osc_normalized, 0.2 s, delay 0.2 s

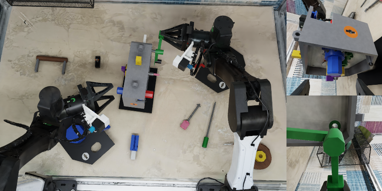R 503 -75 189, 12 99 -2, 0 2 100, 20. L 304 99 165, 44 -89 -15, -31 1 -95, 59. Camera 33 -11 1002, 30 0 -95, 3 -100 1

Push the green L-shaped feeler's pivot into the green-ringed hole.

[0.006, 0.031, -0.005, -0.001, 0.007, 0.009, 1.00, 0.000, 0.000, 0.000, 0.000, 0.000, 0.000, -0.25]
